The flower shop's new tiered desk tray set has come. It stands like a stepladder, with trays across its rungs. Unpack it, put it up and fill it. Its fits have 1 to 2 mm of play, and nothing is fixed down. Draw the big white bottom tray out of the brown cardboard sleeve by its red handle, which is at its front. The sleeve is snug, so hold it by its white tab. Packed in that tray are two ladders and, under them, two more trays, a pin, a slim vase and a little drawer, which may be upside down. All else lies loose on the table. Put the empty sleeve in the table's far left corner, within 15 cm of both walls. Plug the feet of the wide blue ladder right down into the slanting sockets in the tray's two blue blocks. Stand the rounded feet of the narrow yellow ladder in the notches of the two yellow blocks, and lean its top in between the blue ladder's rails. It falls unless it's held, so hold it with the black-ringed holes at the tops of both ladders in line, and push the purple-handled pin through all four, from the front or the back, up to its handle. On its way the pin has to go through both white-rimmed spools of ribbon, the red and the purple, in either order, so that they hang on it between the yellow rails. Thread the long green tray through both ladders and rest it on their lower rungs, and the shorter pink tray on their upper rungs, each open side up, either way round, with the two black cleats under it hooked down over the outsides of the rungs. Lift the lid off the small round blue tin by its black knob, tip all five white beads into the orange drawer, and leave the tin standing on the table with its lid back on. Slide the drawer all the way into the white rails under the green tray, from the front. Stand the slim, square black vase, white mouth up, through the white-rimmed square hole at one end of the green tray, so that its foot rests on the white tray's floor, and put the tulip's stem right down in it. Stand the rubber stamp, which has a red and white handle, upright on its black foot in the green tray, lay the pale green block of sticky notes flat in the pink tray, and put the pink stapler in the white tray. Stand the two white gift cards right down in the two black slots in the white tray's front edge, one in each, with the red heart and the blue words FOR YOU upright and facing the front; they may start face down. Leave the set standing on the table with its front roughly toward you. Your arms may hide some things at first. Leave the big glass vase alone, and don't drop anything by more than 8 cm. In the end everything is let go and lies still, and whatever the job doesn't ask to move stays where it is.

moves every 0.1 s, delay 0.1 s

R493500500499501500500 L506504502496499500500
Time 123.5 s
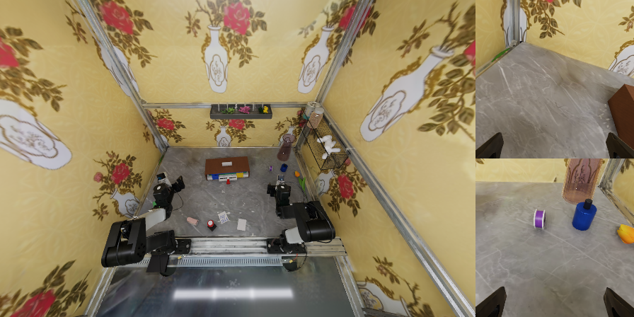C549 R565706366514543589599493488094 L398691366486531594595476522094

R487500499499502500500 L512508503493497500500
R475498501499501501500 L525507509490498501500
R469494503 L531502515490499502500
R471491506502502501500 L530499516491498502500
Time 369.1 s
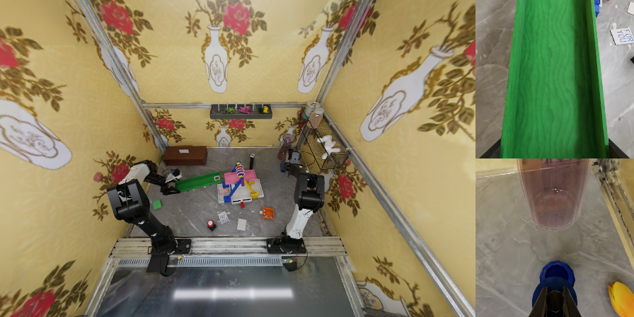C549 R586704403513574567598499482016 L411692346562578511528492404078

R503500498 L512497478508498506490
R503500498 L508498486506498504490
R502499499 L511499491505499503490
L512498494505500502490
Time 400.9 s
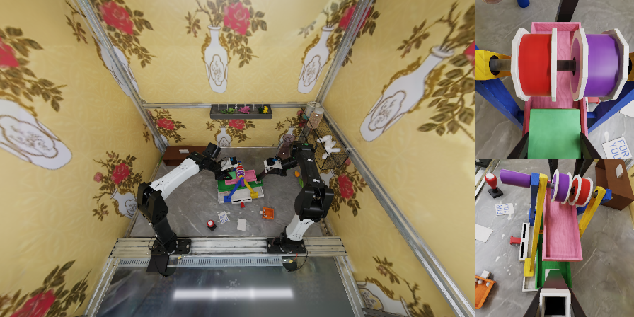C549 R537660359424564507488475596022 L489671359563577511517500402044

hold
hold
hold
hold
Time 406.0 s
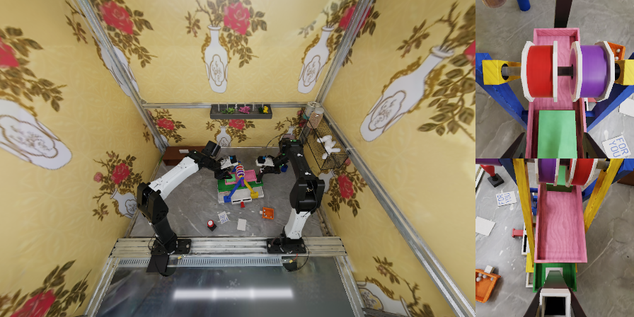C549 R532669365436577497485491598022 L488667359563577512517502401052

R496515505495501494490 L501502491498500500500
R496516507496501495490 L504501486500500498500
R497520505497501497490 L505501478501501497500
R498523505 L504495473502501495500
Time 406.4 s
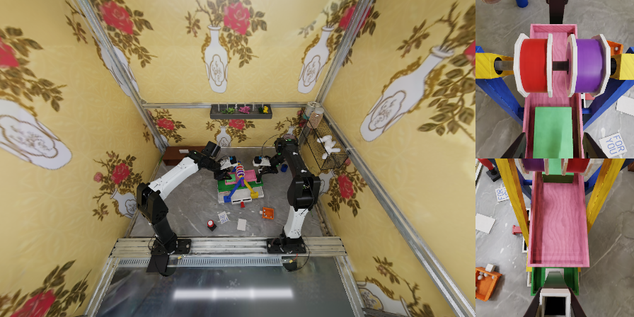C549 R530673366440580493485497599022 L487671356561578509517498401052

R499528503 L507489472504501493500
R500532502 L507488473505500492500
R500530501 L509491474505500492500
R500527501501500500490 L510494474504500492500
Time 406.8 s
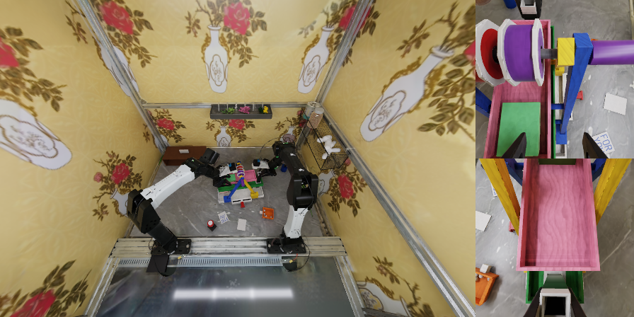C549 R530682366441580492485499599022 L488671346565576510515500401052

R500521501 L512495475505499491500
R500518500500500500490 L514496476506499490500
R500512500 L520499475506499488500
R500508499 L527501475507500485500
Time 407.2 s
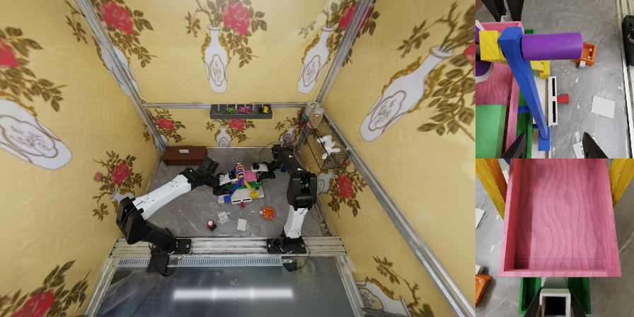C549 R530687366441581492485499599022 L491674334570571510512502401052

R500506499 L523497485506499487500
R500506498 L526500489506500487500
R500506498 L531501492506500486500
R500506498 L533507488505501486500
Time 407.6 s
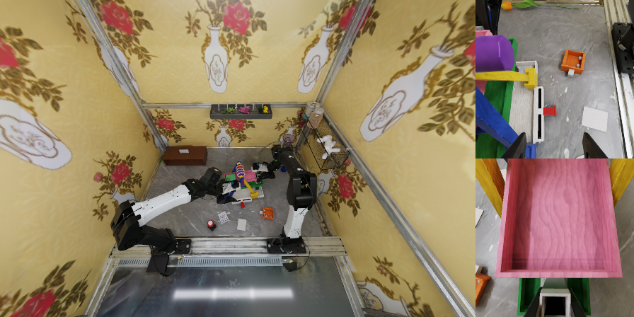C549 R530688366441581492485498599022 L497679329575566510511503401052

R500504498 L536512488504502486484
R500502498 L538514494503502485484
R499502498 L538518497502502485492
R499502498 L537520499501502486500
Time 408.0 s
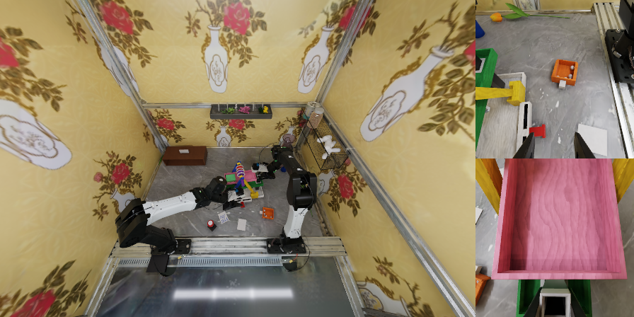C549 R530688366441581492485498599022 L506688324580560507507503400036

R499502498 L538517499502503485500
R500502498 L538516499501504484500
R500502498 L536518498501504485500
R500502498 L533518498500504486500
